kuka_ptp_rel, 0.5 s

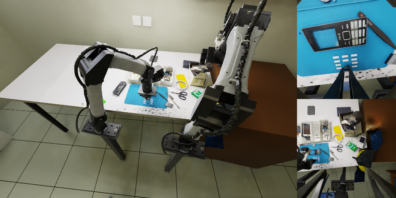R joints -13 76 99 -85 -7 -12, 272 -274 311, 47 1 -88, 0 -100 -1, 93. L joints -42 103 66 -50 0 -40, 237 13 35, 3 -4 -100, -4 -100 4, 14. Camera -231 -95 654, 60 13 -79, 22 -98 0

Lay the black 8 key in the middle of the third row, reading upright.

R: GRIP(93.2)
L: PTP_REL {A1 -0.05, A2 2.38, A3 -0.32, A4 0.28, A5 0.00, A6 0.65}
L: GRIP(9.0)
